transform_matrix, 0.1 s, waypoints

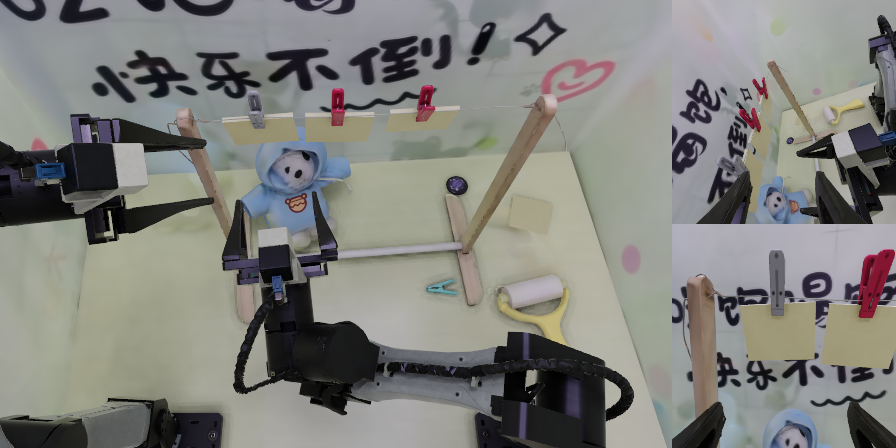R 243 90 365, 95 11 29, 11 -99 0, 86. L 205 144 506, 25 -93 -26, -88 -11 -46, 48. Camera -11 21 872, 41 0 -91, 0 -100 0
right matrix: -0.285 0.114 0.952 0.243 -0.029 -0.993 0.111 0.090 0.958 0.004 0.286 0.365; gripper: 0.086
left matrix: -0.394 -0.883 0.254 0.205 -0.346 -0.113 -0.931 0.144 0.851 -0.455 -0.261 0.506; gripper: 0.048

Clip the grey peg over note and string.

done
